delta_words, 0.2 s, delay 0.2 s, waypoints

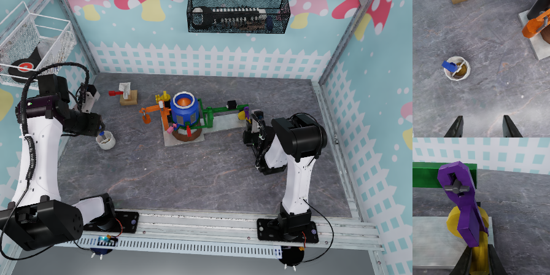R 191 801 613, -21 22 95, 98 1 21, 16. L -348 616 453, 9 87 48, 98 0 -18, 38. Camera 845, 1 83 56, 100 -1 0

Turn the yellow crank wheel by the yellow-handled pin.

R left 8 up 24 near 2 tipaway 5 cw 1 tipleft 1 close 1 L left 1 down 1 near 1 tipaway 0 open 1
